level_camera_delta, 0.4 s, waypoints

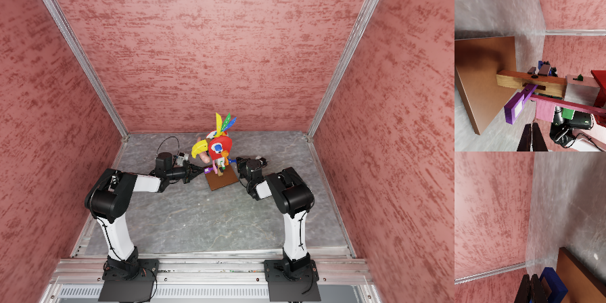R 59 796 605, -38 26 89, 10 96 -24, 0. L -122 780 528, 88 30 36, 28 -95 11, 0. Camera 889, 0 77 64, 100 0 0

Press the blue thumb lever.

R500517491496501498500 L500500500
